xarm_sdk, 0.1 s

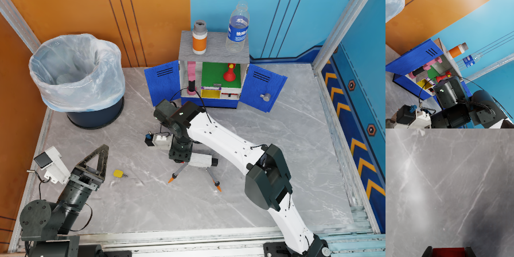R 308 48 80, -9 16 -98, 98 -18 -11, 28. L 246 231 295, 90 -43 6, -27 -43 86, 93. Camera 2 18 860, 47 -3 -88, -5 -100 0
right.set_servo_cartesian([307.7, 48.3, 79.8, -173.5, -7.9, 78.9])
right.set_gripper_position(252)
left.set_servo_cartesian([246.2, 231.3, 294.7, 85.7, -30.3, 66.6])
left.set_gripper_position(848)

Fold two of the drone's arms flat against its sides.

right.set_servo_cartesian([312.7, 46.8, 126.0, -162.9, -14.7, 67.9])
right.set_gripper_position(0)
left.set_servo_cartesian([246.3, 231.4, 294.9, 85.7, -30.3, 66.6])
left.set_gripper_position(846)
